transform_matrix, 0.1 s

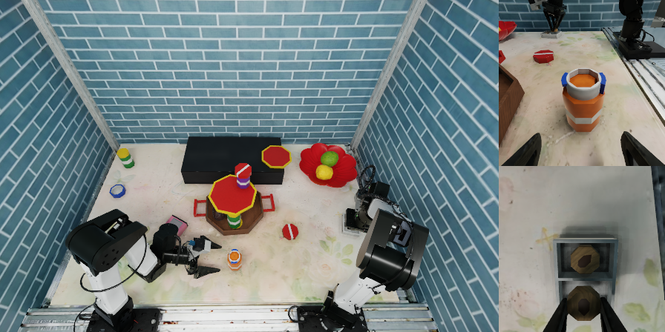R 295 -452 41, 26 -6 -97, -23 -97 0, 29. L 174 42 53, -1 -96 -27, -100 0 1, 74. Camera -120 -52 890, 64 -2 -77, -1 -100 1
right matrix: 0.939 -0.231 0.255 0.295 -0.224 -0.973 -0.057 -0.452 0.262 -0.004 -0.965 0.041; gripper: 0.029
left matrix: 0.013 -1.000 -0.007 0.174 -0.273 0.003 -0.962 0.042 0.962 0.014 -0.273 0.053; gripper: 0.074

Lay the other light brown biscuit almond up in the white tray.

right matrix: 0.935 -0.255 0.245 0.292 -0.249 -0.967 -0.055 -0.452 0.251 -0.010 -0.968 0.037; gripper: 0.027
left matrix: 0.013 -1.000 -0.008 0.174 -0.272 0.005 -0.962 0.042 0.962 0.014 -0.272 0.054
